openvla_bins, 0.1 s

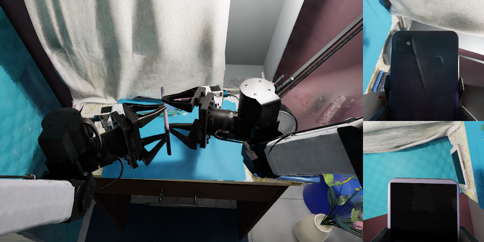R -26 -15 544, -95 -17 27, 3 78 63, 72. L -41 6 520, 83 -38 42, -5 -78 -62, 73. Camera 581, -1 -59 -81

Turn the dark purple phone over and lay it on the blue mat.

128 128 128 128 128 128 169 128 128 128 127 128 128 255
